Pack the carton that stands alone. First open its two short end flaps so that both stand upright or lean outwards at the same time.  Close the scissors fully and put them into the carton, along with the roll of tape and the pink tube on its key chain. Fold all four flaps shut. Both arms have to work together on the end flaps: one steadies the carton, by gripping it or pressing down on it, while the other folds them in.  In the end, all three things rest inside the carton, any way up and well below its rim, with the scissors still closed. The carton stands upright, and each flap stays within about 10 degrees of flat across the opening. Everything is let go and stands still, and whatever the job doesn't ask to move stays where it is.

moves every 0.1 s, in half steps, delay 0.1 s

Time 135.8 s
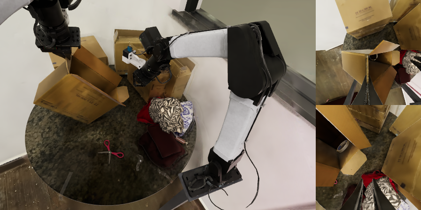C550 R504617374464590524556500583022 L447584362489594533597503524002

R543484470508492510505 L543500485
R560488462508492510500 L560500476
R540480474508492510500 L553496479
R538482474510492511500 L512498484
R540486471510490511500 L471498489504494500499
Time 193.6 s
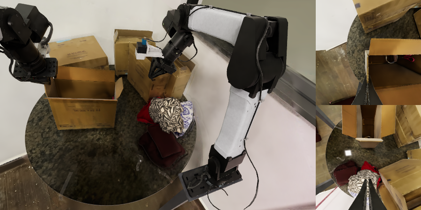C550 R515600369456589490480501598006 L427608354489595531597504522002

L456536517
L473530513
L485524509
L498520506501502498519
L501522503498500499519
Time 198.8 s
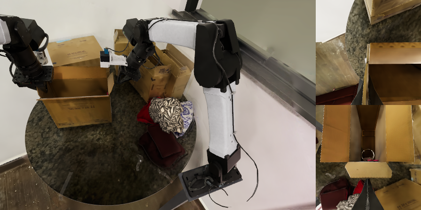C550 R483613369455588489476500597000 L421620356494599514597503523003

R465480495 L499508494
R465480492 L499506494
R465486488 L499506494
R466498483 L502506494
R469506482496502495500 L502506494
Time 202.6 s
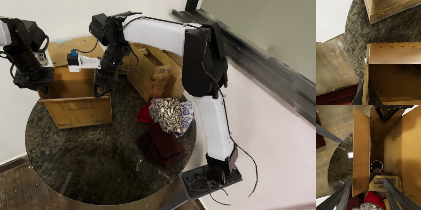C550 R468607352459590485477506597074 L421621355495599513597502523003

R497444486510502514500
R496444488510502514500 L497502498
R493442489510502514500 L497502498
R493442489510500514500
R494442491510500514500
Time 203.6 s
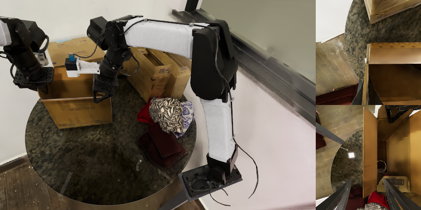C550 R469607347460590486478505597074 L421621355495599513597502523003

R495448504509500513500
R495460504506500509500
R495478504504500505500
R495496504
R499504502
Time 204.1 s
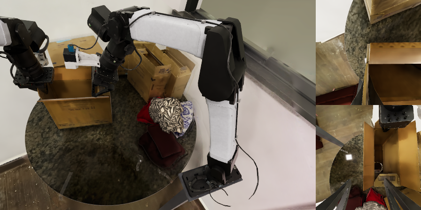C550 R468599348455588490478500597074 L421621355495599513597502523003

R499506502
R499506502
R500506500
R500510500
R501510498
R501510498
R501510498
R503510499
R501510498
R500508500
R500508500
R500506500
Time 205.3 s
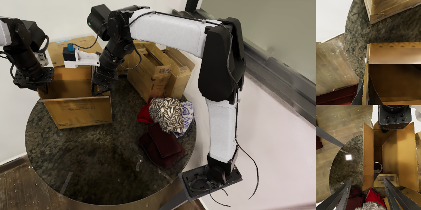C550 R468600348455589489478500597074 L421621355495599513597502523003

hold
hold
hold
R494522501503500495500
R489544502504500486500
R485568502506500480500
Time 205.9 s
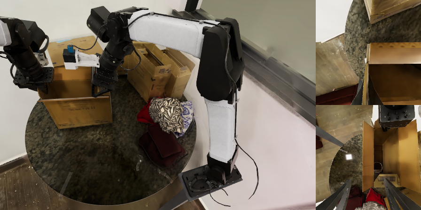C550 R468602348457590490477500597074 L421621355495599514597502523003

R482578503506500475500
R489550510506502483495
R492514521506502490495
R497488527505502496490
R496480528503502499490
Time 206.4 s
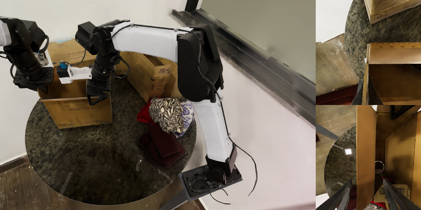C550 R464611350466594492477499597067 L421621355495599514597502523003

R501488524499500497490
R507498523498500496490
R510504518498500496490
R510506514499500497490
R508506510499500497490
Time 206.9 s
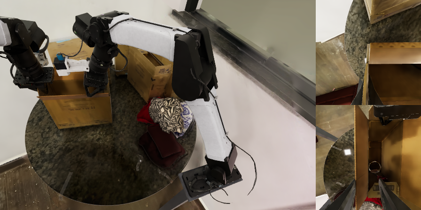C550 R463609353466594492478500597047 L421621355495599514597502523003

R504502505501498498490
R504502505501498498490
R504504505501498498490
R504504505501498498490
R504504505500500500490
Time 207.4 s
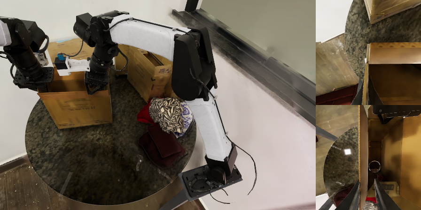C550 R463609353467594492477500597028 L421621355495599514597502523003

R502502504500500500491
R502500501500500500495
hold
hold
hold
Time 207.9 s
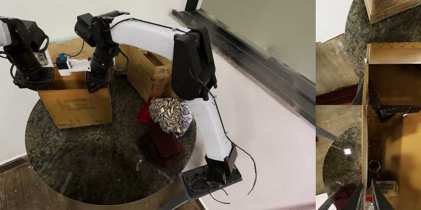C550 R464609353467594492477500597020 L421621355495599514597502523003

hold
R500512496
R502522494501500498500
R503530492
R502520497502500497500
R500512500
R497510498
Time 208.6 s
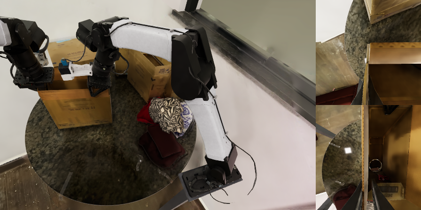C550 R465613353469595492477501597020 L421621355495599514597502523003

R499516494
R501522491499500497500
R501522491
R498514492
R498512492
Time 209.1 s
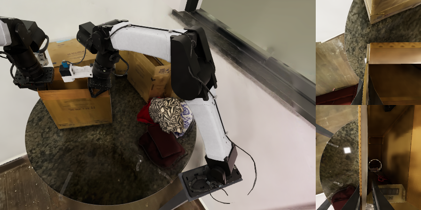C550 R465615354469595493477500597020 L421621355495599514597502523003

R498510492
R498508492499500497495
R499508490499500497495
R498508492499500497491
R498508492500500500493
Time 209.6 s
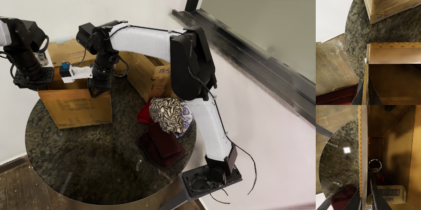C550 R465616353469595493477499597011 L421621355495599514597502523003

R500508496498502499495
R501504498498502499495
hold
R499496502
hold
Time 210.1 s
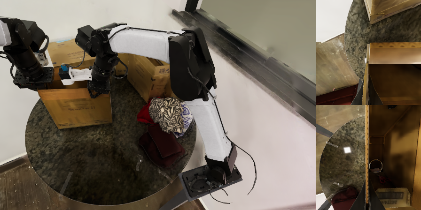C550 R465617352470595493478500598003 L421621355495599514597502523003

R499496502
R499496502502500501505
hold
R499496502
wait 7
R500500500 L501502498499500502520
R500502500 L501502498499500502520
L499472497504500498515
R504502498 L499436502509500494500
R504502498 L501428503510500492500
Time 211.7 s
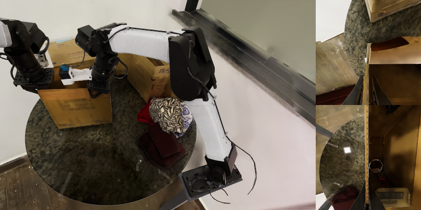C550 R465617352470595493478500598003 L421622355495599513597502523021

R504502498 L501398506515500491500
R504502498 L498378506519500488500
R503500495 L497386505518502490500
R502500497 L481404497519504481491
R502500497 L464428489516506470491
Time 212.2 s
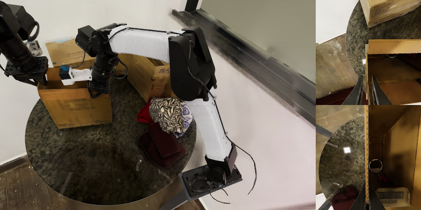C550 R465617353470595494478500598003 L421608356501598520597495523018

L461474487515508462487
L470512488514512459489
L507524497514514466492
L538512515516514475500
L556486531520512484500
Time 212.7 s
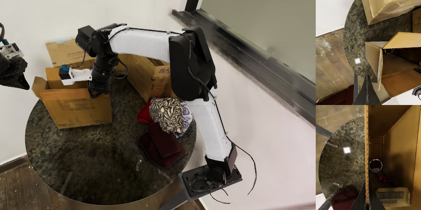C550 R465617353470595494478499598003 L414613351521596521594475524000

L560476533518510490500
L557474529513506494500
L554478523510502495500
L547482520508500495500
L543486518508500495500
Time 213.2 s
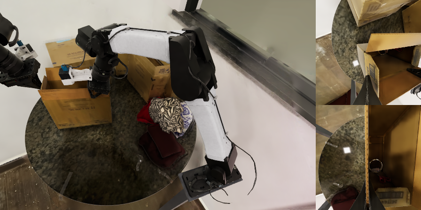C550 R465617353470595494478499598003 L423613354524594524594471518000

L535492515507500497500
L527500513505498496500
L519504512505498496500
L514506511
L512504510
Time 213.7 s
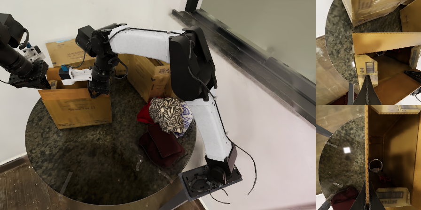C550 R465617353470595494478499598003 L427615355525594525594470518000

L512506510
L512506510
L512508510
L511504509
L509504508
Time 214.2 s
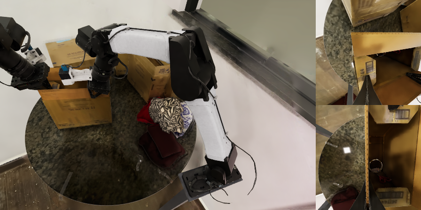C550 R465617353470595494478499598003 L427616356525593526594470518000

L508504505
L508504505
L508504505
L508504505
L508504503
L506504502
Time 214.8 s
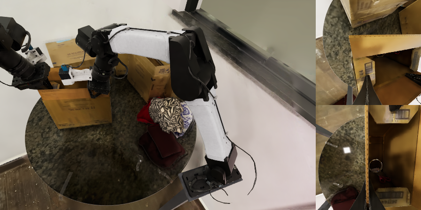C550 R465617353470595494478499598003 L428616356526593527593469518000

L504504500
L504504500
L492480497494496487500
L477456495490492475500
L455454504487486461500
L432460514487482454500
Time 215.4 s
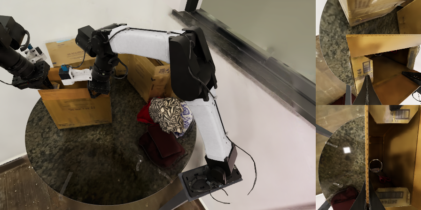C550 R465617353470595494478499598003 L426613357532591526590462520000

L425482517484482450500
L437496514485486448500
L463510529493492448500
L480516542503496450500
L496506536505500463500
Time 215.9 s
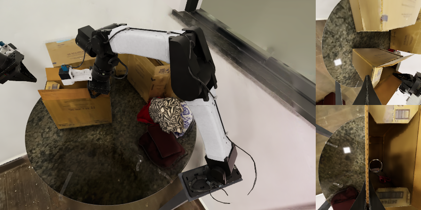C550 R465617353470595494478499598003 L412615364550582527575444534000

L497510543510500466500
L495510553514498466500
L491504551515498469500
L491500530509498478500
L492488509505498484500
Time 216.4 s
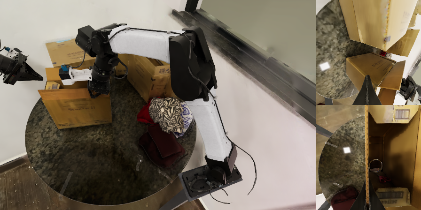C550 R465617353470595494478499598003 L411622374563571531564430532000

L516476505505500489500
L539474510505502492500
L555476514504504493500
L569470518506506494500
L558446517509504496500
